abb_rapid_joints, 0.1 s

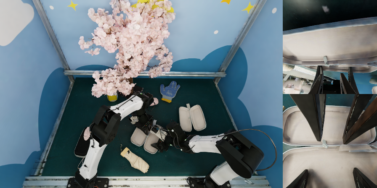R joints 44 90 27 17 -16 -16, 238 -47 18, 32 63 -71, 88 -47 -1, 79. L joints -37 127 103 -72 26 -89, 270 2 58, -37 -30 -88, 79 -60 -13, 28. Camera -122 67 891, 63 -3 -78, -1 -100 3
T_ROB_R: MoveAbsJ [43.8,90.1,27.1,17.0,-16.5,-16.0], vmax, fine, tool0;
T_ROB_R: g_MoveTo 78.6;
T_ROB_L: MoveAbsJ [-36.6,127.4,102.7,-71.7,26.4,-89.2], vmax, fine, tool0;
T_ROB_L: g_MoveTo 27.9;

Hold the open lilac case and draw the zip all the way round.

T_ROB_R: MoveAbsJ [43.8,91.4,26.1,13.2,-15.5,-15.9], vmax, fine, tool0;
T_ROB_R: g_MoveTo 79.5;
T_ROB_L: MoveAbsJ [-36.6,129.3,103.2,-74.4,26.3,-90.3], vmax, fine, tool0;
T_ROB_L: g_MoveTo 28.2;
